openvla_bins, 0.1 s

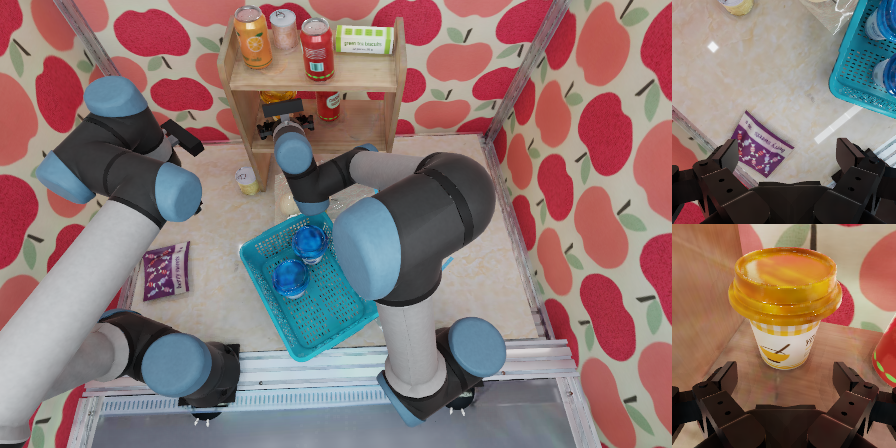R -140 -281 966, -19 -49 85, 97 -21 9, 85. L -341 -55 790, -1 49 87, 78 55 -30, 85. Camera 967, -1 -47 -88

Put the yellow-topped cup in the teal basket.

127 124 130 128 128 128 254 128 128 128 128 128 128 255
